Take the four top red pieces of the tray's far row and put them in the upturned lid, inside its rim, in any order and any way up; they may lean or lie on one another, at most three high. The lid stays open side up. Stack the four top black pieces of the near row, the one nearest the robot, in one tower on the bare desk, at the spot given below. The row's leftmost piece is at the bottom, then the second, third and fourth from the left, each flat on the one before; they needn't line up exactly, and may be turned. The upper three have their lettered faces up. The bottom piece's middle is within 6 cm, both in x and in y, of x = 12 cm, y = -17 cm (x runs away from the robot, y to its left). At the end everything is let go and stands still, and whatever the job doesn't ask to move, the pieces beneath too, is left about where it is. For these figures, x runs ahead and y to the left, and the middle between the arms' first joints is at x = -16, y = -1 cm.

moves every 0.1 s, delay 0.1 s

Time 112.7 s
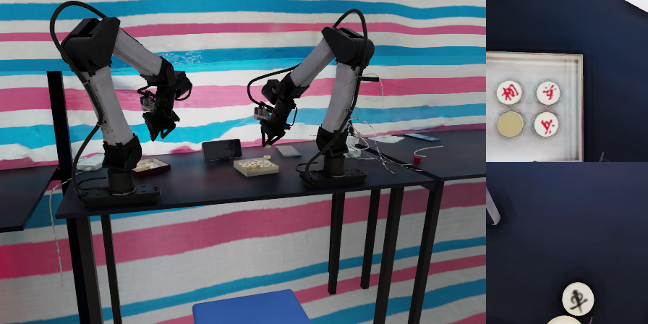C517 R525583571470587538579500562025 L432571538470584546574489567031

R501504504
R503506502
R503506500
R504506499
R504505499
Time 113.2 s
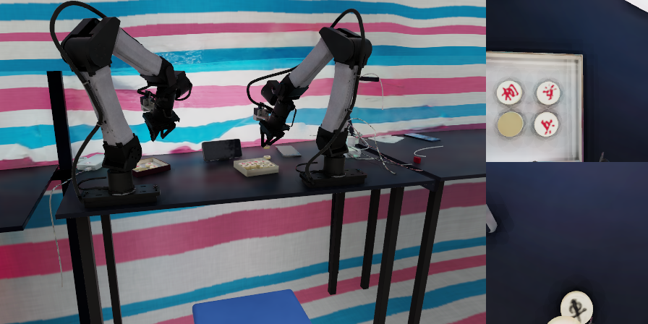C517 R524584572469587539579500561025 L432571538470584546574489567031

R505506498
R505505498
R505505498
R504504498
R502503499
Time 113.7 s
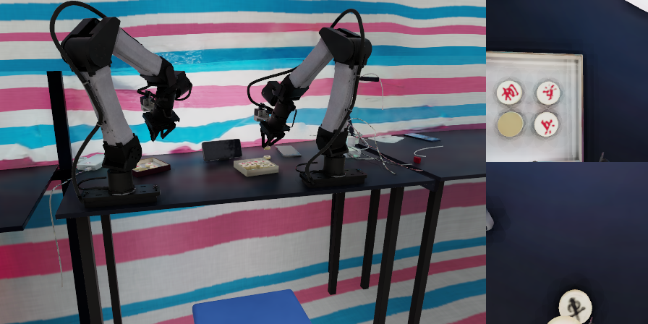C517 R525585572470587539579500561025 L432571538470584546574489567031

hold
hold
hold
R500505504
R499508507501501501500
R500509505
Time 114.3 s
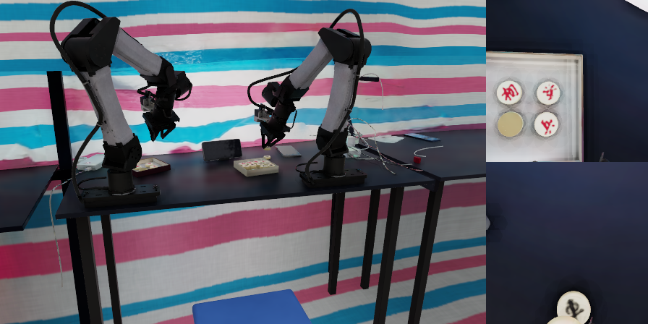C517 R524586573470586540580500561025 L432571538470584546574489567031

R500509503
R499507504
R499507504500501500500
R499508502
R500508501
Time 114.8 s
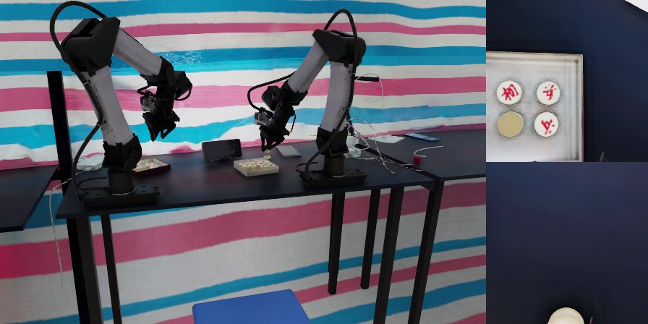C517 R524589575470586541580500559025 L432571538470584546574489567031

R501507500498500499500
R501506499
R500503499
R499502499
R499501500
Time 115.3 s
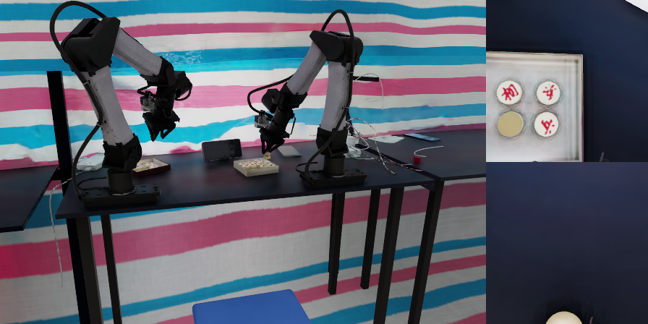C517 R525591575471587540581500559025 L432571538470584546574489567031

hold
hold
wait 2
R499500500499500500514
R499500500499500500509
hold
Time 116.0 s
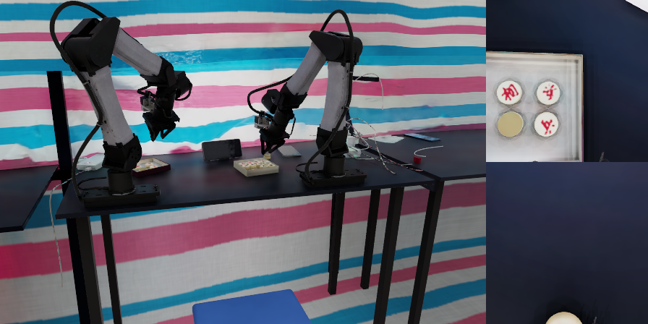C517 R525592575471587540581500559032 L432571538470584546574489567031

R499498500
R499498500
R499498501
R497490504503500502500
R496483505505500503500
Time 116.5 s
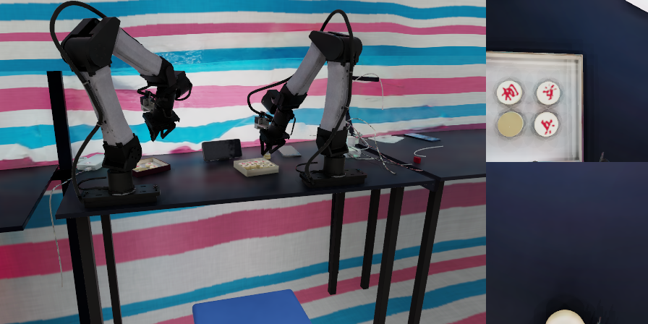C517 R525592575471588539581500559034 L432571538470584546574489567031

R495473508508500505500
R493463510511500507500
R492460503509498506500
R492461494505497504500
R488464483503494502500
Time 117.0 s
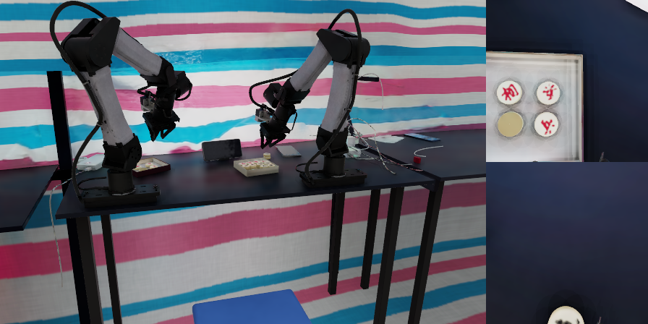C517 R525585575468585543581500559034 L432571538470584546574489567031

R482465475504491503500
R483472479504492503500
R486478476503492503500
R488482470502491501500
R490484474503492502500
